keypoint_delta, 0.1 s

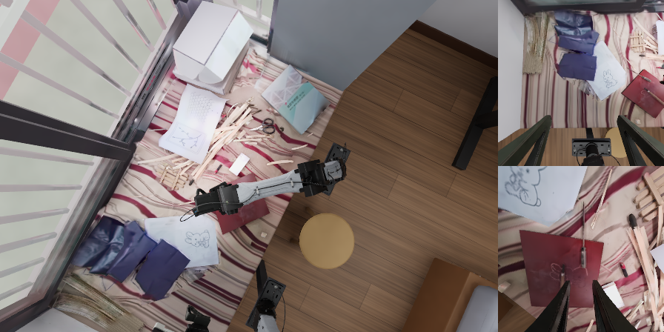R -101 1024 -56, -18 98 -7, -46 -2 89, 32. L -191 813 -407, -44 87 24, 47 -1 88, 92. Camera 1127, 0 100 7, 100 0 0

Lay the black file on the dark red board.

R500510503508500495503502502 L500500500
